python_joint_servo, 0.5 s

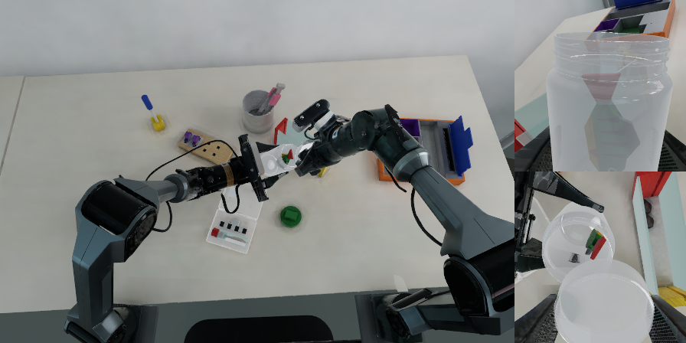R joints 20 93 -70 15 55 -24, 327 -136 180, 22 31 -92, 62 -78 -12, 62. L joints -26 126 -58 46 -51 -3, 357 -68 97, 35 -89 -30, -91 -25 -34, 63. Camera 10 -5 860, 39 -1 -92, -5 -100 -1
right.servo_j([0.346, 1.622, -1.214, 0.264, 0.966, -0.417])
right.gripper.move(0.062)
left.servo_j([-0.452, 2.205, -1.006, 0.803, -0.899, -0.044])
left.gripper.move(0.063)

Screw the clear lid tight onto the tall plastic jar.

right.servo_j([0.370, 1.652, -1.255, 0.348, 0.948, -0.606])
right.gripper.move(0.021)
left.gripper.move(0.023)
